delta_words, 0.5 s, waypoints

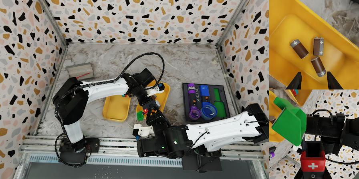R 65 599 255, -19 28 94, -51 -85 15, 27. L 62 755 367, 43 90 7, 28 -5 -96, 43. Camera 842, -2 87 50, 100 2 0

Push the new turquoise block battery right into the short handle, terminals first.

R close 13 L left 111 up 17 away 40 tipnear 7 ccw 43 tipleft 9 close 1
